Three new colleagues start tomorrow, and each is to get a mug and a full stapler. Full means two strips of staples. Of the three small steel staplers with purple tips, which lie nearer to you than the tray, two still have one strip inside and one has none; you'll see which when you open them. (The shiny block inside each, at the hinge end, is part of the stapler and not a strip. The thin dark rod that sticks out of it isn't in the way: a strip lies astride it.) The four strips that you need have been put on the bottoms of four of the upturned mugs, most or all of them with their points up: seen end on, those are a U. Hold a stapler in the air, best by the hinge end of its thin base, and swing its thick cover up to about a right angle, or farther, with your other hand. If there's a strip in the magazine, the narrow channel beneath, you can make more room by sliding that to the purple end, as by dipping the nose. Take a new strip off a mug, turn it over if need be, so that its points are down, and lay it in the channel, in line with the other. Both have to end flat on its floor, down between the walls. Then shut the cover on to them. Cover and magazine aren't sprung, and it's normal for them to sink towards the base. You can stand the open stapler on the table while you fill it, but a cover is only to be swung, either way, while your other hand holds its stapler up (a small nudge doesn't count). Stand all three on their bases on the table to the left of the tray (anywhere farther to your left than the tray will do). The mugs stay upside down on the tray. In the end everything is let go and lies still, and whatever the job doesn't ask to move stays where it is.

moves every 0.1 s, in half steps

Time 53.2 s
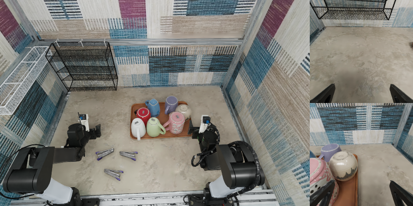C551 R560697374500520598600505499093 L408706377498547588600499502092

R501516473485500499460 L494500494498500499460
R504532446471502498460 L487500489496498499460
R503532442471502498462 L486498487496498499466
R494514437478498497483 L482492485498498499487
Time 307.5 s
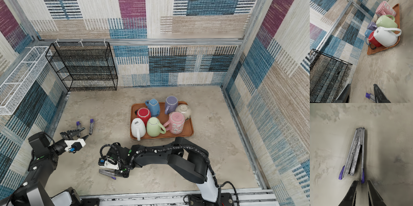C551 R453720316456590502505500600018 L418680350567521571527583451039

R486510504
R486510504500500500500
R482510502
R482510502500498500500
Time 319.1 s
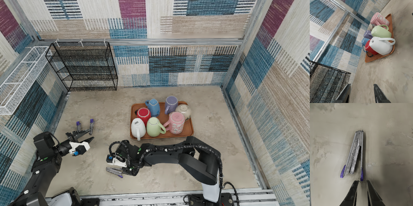C551 R462718318454589504509500600016 L426679346573520565521585451039

R492514499499498497500
R489516501
R487514502499498497500
R489514501
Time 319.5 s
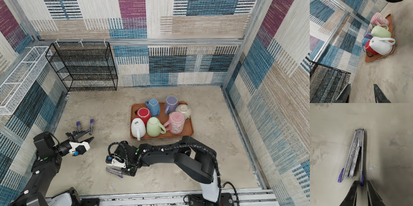C551 R461720318456590503509501600016 L426679346573520565521585451039

R489512501
R492514499498498499500
R489512501
R489506501
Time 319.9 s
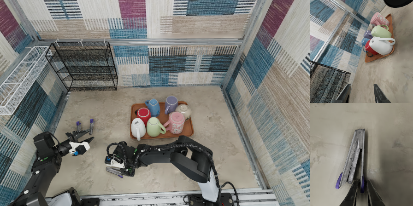C551 R460723318457590502509502600016 L426679346573520565521585451039

R494502500
hold
hold
hold
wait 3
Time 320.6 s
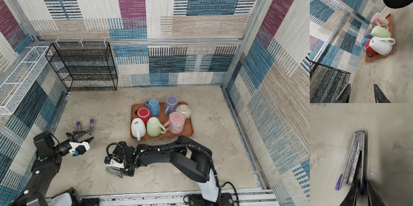C551 R459723318457590502509502600016 L426679346573520565521585451039

hold
hold
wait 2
R502502501
R502502501501500498493
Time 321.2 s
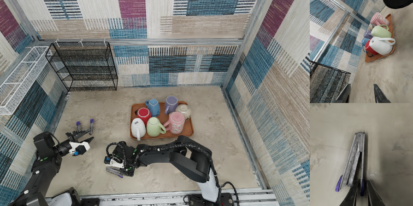C551 R459723318456590502508502600014 L426679346573520565521585451039

R502504501501500498493
R502502501501500498491
R504502499501500498493
R504502501501500498495
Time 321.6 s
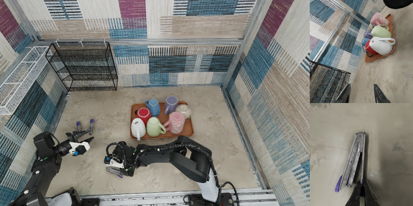C551 R458723318456590502508502600006 L426679346573520565521585451039

R504502501
R504502501
R504502499
R504502499
R504502501
R504502499
R504502499
R504502499
R504502499
R504502501
R504502501
R504502499
R504502499
R503502499
hold
R503496499
R503490499500500500496
R503480499501500503496
R503470499502500505496
R503462499502502507496
R502452501503502510496
R497454503502502511496
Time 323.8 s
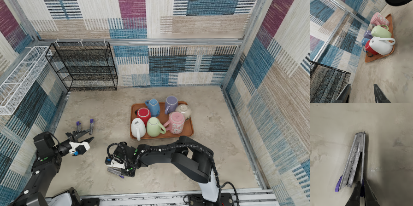C551 R461722317458591502509501600006 L426679346573520565521585451039

R490454505504500514496
R483456507504500514496
R480456508504500514496
R478456507504500514496
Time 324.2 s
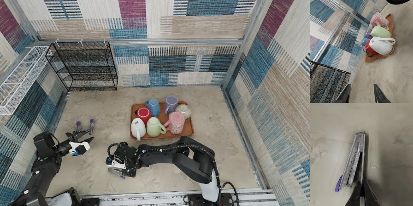C551 R462722317458591502509502600006 L426679346573520565521585451039

R478456507504500514496
R478458507504500514496
R481466506504500512496
R484478505501500509496
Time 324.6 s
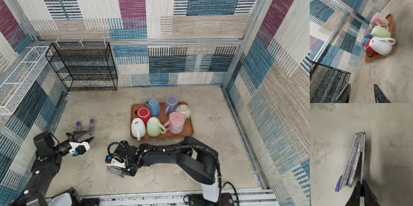C551 R461718317455589504509500600006 L426679346573520565521585451039

R486488504502500507496
R486492504500500506496
R489494502
R491496501
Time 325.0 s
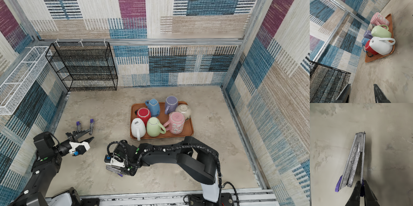C551 R459717318453588504509500600006 L426679346573520565521585451039

R496498501
hold
hold
hold
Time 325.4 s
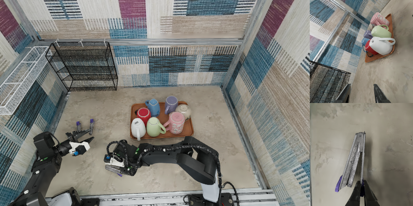C551 R459717317452588504508500600006 L426679346573520565521585451039

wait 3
R501492498499500502496
R501480496501500504496
R505460491492498510496
R511440487487496514496
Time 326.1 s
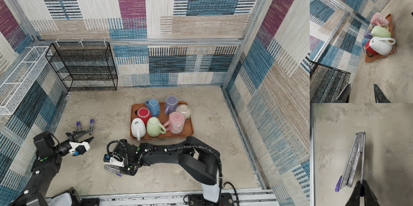C551 R458713317449586502507502600006 L426679346573520565521585451039

R525438494471494515496 L516508478492502504500
R543450504457494513496 L531516458485502506500
R552468509451492508496 L549512439487506513500
R550474502451490508496 L555512428491508520500
